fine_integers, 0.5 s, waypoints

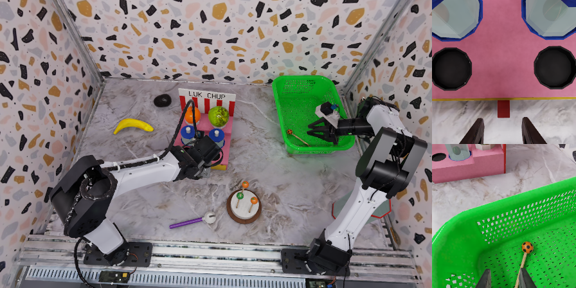R 424 -325 119, 26 79 -55, 95 -31 0, 26. L 288 78 63, 48 -4 -88, -9 -100 -1, 35. Camera -102 14 843, 53 0 -85, 4 -100 2
42384,-32463,11867,-19100,-13946,-10317,2559,28782,7784,6284,30251,-1411,7733,3465

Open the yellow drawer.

42392,-32467,11854,-19104,-13948,-10313,2634,29506,7562,2523,30332,-1571,7611,3421
